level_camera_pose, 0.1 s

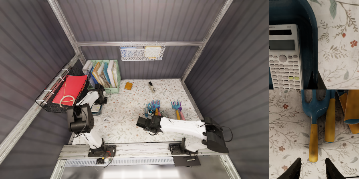R 113 721 208, 4 94 33, 100 0 -10, 43. L -316 729 424, -13 97 21, 99 13 1, 2. Camera 796, -1 78 63, 100 1 0
R528680302504594533600500490043 L421682356487597521599513501002

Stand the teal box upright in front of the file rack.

R528680302504594533600499490042 L420682358486596524599514501000
